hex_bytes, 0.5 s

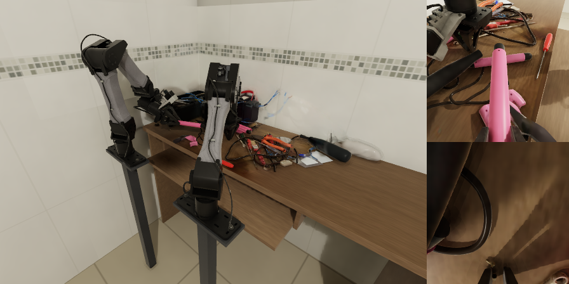R 76 476 903, 0 100 2, 65 -1 76, 12. L -158 396 896, 87 41 -27, -29 -1 -96, 19. Camera 490, 0 49 87, 100 0 0

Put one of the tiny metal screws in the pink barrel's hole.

8467F15EC7DA87281BF88800800800800800800FFF
